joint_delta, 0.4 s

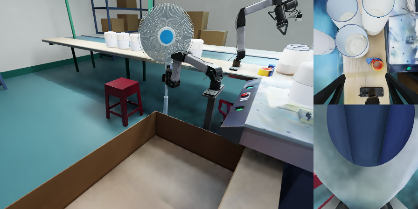R joints 162 169 85 84 38 -1, -507 -36 -73, -55 84 -1, 84 55 1, 52. L joints 12 76 99 -85 7 11, 270 354 310, 47 0 -88, -1 -100 0, 92. Camera 231 -1288 421, -49 72 -49, 82 57 1

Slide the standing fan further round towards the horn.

R493504560435459501459
